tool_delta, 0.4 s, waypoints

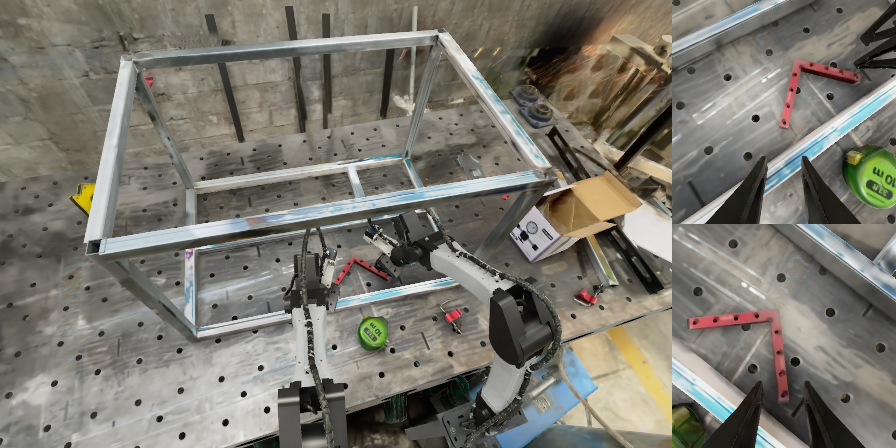R 165 882 459, -36 89 28, 62 1 78, 41. L 3 858 362, 23 84 49, 94 -6 -33, 36. Camera 954, 3 83 55, 100 -3 0

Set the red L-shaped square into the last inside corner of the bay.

R516496511505504490499 L426470406525491466501
